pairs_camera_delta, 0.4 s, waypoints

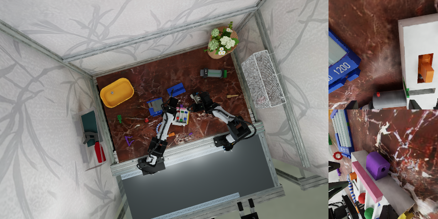R 188 -4 1341, -77 16 62, 62 -7 78, 0. L 32 44 1326, -2 14 99, 96 29 -2, 54. Camera 1378, 0 -5 -100

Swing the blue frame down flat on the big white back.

R: position x=+0 y=+0 z=+0 rotation rx=+0.1 ry=+0.0 rz=+0.0 | L: position x=-48 y=+3 z=-20 rotation rx=+4.7 ry=+2.2 rz=+16.1 grip=+1
